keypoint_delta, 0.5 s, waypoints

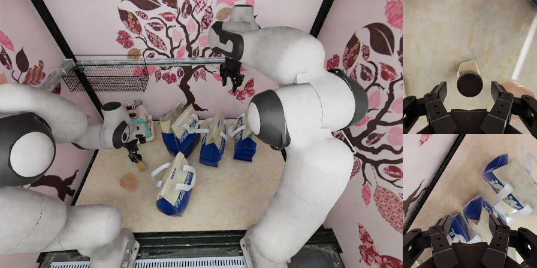R 130 511 741, -5 100 -2, 60 1 -80, 58. L -341 759 508, 0 100 0, 26 0 -96, 66. Camera 881, -1 76 65, 100 1 0

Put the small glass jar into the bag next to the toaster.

R500500500503500497497500504 L501523498499500506500499497
